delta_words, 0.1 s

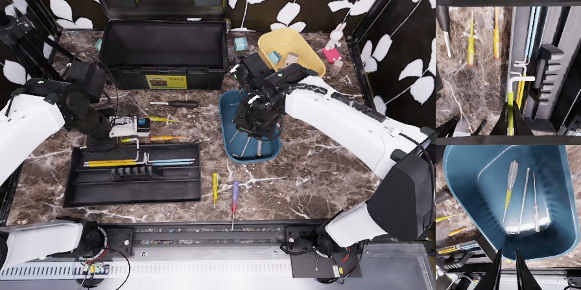R 95 587 280, -16 98 8, 92 18 -36, 22. L -250 594 250, 9 99 9, 13 8 -99, 8. Camera 700, 3 93 38, 100 -3 0

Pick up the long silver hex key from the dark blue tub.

R right 12 down 13 near 12 tipnear 5 cw 3 tipright 9 close 1 L left 5 down 15 near 12 tipnear 5 cw 5 tipleft 5 close 8
